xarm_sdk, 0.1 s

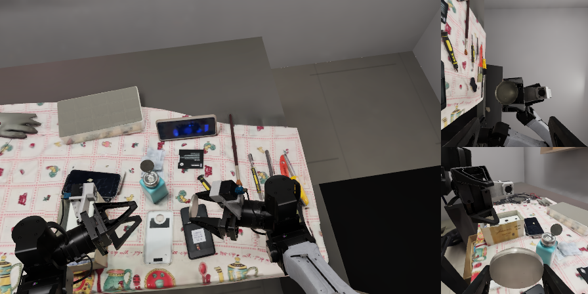R 262 -47 189, 31 94 -14, 94 -33 -9, 55. L 261 86 216, 38 -92 -9, 3 -8 100, 75. Camera -9 -51 958, 47 -8 -88, -16 -99 0
right.set_servo_cartesian([261.6, -47.3, 189.3, -146.0, -80.5, 37.1])
right.set_gripper_position(494)
left.set_servo_cartesian([260.6, 85.8, 216.1, 95.1, 0.1, 22.2])
left.set_gripper_position(677)

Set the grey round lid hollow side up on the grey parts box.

right.set_servo_cartesian([270.1, -29.0, 211.0, -149.6, -86.5, 41.7])
right.set_gripper_position(445)
left.set_servo_cartesian([256.9, 76.4, 220.8, 92.2, -0.2, 20.2])
left.set_gripper_position(668)
